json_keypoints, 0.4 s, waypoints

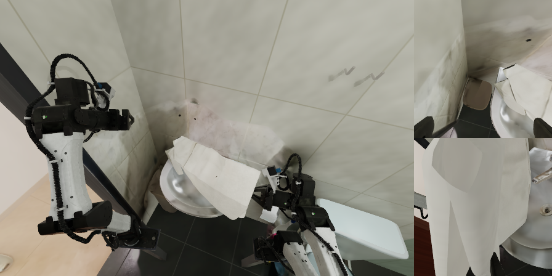R 151 -150 222, 29 91 -29, 64 -41 -65, 8. L 301 345 411, 72 -7 -69, -1 -100 9, 94. Camera -122 4 850, 64 3 -77, 8 -100 2
{"right": {"points": [117.0, -259.9, 257.1, 142.1, -144.5, 231.3, 160.4, -156.2, 212.8]}, "left": {"points": [214.8, 353.1, 493.8, 300.6, 288.0, 416.0, 301.8, 401.5, 405.9]}}

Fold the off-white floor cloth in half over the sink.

{"right": {"points": [115.0, -259.9, 246.4, 135.0, -144.4, 218.8, 146.4, -151.6, 204.0]}, "left": {"points": [214.2, 353.3, 493.2, 300.4, 288.1, 415.9, 301.6, 401.7, 405.7]}}
